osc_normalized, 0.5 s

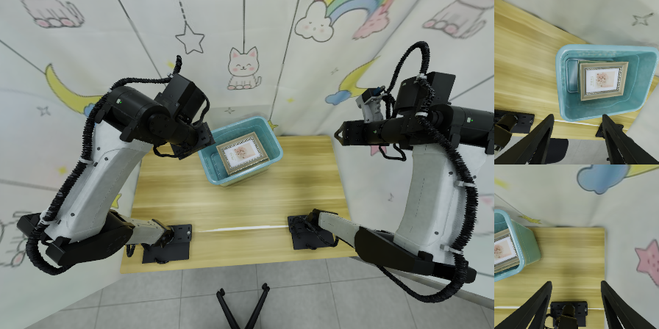R 272 -359 310, 46 -1 -89, -2 -100 0, 67. L 272 111 281, 23 -15 -96, 32 -92 22, 67. Camera 46 -1 722, 33 -6 -94, -7 -100 4

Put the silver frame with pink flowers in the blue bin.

[0.000, 0.000, 0.000, 0.000, 0.000, 0.000, -0.44, 0.003, 0.005, 0.004, 0.008, -0.007, -0.008, -0.44]
